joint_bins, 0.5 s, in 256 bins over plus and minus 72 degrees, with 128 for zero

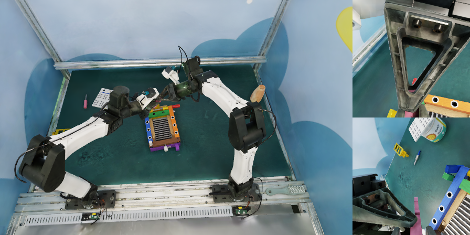R joints 24 107 91 -39 -53 13, 358 -3 229, -1 87 -49, 47 -43 -77, 24. L joints -31 84 52 9 23 26, 347 20 223, 53 -77 -36, -85 -45 -28, 13. Camera -196 -40 946, 54 -3 -84, -5 -100 0

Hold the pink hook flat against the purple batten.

128 128 128 128 127 128 0 128 128 128 128 128 128 0
